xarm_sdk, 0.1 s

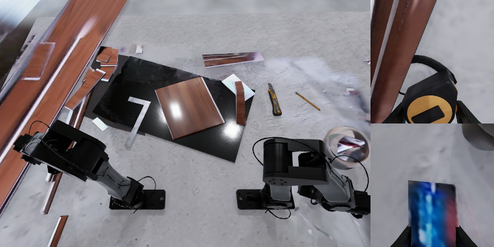R 58 -397 20, 50 -15 -85, -31 -95 -2, 46. L 130 498 27, 16 3 -99, 33 -94 2, 59. Camera -165 38 874, 49 2 -87, 0 -100 -2
right.set_servo_cartesian([57.7, -396.8, 20.0, -178.6, -31.7, -19.0])
right.set_gripper_position(426)
left.set_servo_cartesian([130.5, 497.8, 27.0, 178.6, -9.2, 19.4])
left.set_gripper_position(541)

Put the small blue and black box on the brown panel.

right.set_servo_cartesian([57.8, -396.8, 20.1, -178.6, -31.7, -18.8])
right.set_gripper_position(392)
left.set_servo_cartesian([130.4, 500.8, 29.0, 179.1, -9.4, 19.3])
left.set_gripper_position(495)
